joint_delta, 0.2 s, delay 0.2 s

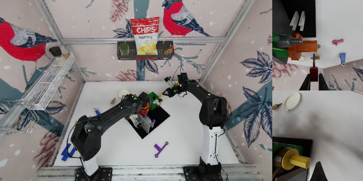R joints 4 130 109 -44 -39 -25, 516 -161 90, 27 66 -71, 67 -65 -36, 0. L joints -43 105 88 -67 -31 102, 328 123 135, 40 32 -86, -60 80 1, 13. Camera -51 62 798, 65 0 -76, -1 -100 -1

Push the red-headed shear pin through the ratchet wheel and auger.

L495499491511499498487
